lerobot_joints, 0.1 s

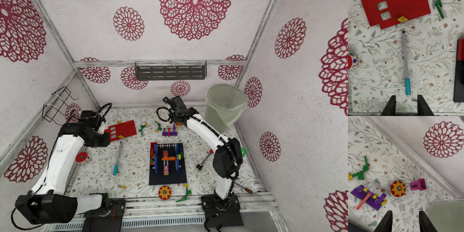R joints 30 106 98 -38 18 -19, 463 -88 255, 75 7 -65, 47 -76 46, 35. L joints 0 76 79 -75 1 -1, 268 301 234, 31 -1 -95, 0 -100 1, 25. Camera -116 -46 884, 65 -3 -76, -4 -100 0
{"right_j1.pos": 30.4, "right_j2.pos": 105.8, "right_j3.pos": 98.2, "right_j4.pos": -37.9, "right_j5.pos": 18.2, "right_j6.pos": -18.8, "right_grip.pos": 37, "left_j1.pos": -0.3, "left_j2.pos": 76.1, "left_j3.pos": 79.3, "left_j4.pos": -75.5, "left_j5.pos": 0.8, "left_j6.pos": -0.6, "left_grip.pos": 27}

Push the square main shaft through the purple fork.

{"right_j1.pos": 30.4, "right_j2.pos": 113.6, "right_j3.pos": 108.4, "right_j4.pos": -51.4, "right_j5.pos": 18.2, "right_j6.pos": -2.4, "right_grip.pos": 38, "left_j1.pos": -0.3, "left_j2.pos": 76.1, "left_j3.pos": 79.3, "left_j4.pos": -75.5, "left_j5.pos": 0.8, "left_j6.pos": -0.6, "left_grip.pos": 27}
